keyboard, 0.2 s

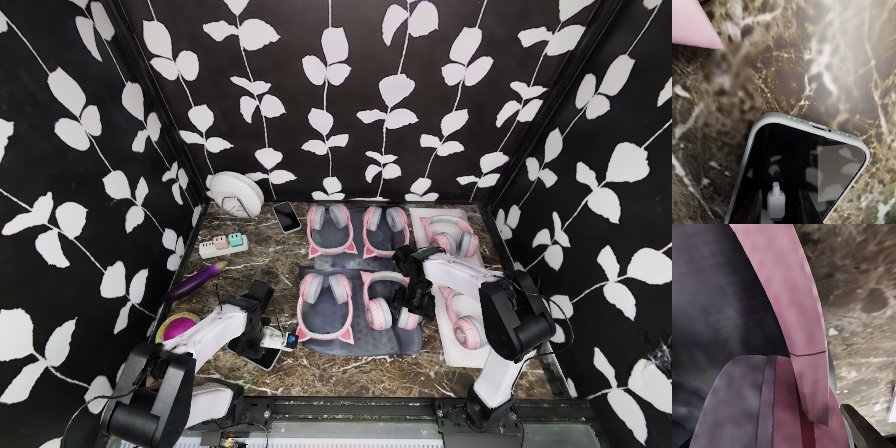R 233 854 352, 0 98 -18, 94 -6 -33, 69. L -201 872 272, 0 100 0, -11 0 -99, 27. Camera 897, 1 77 64, 100 -2 0

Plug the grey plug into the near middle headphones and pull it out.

R> r13 w1 L> r13 w1
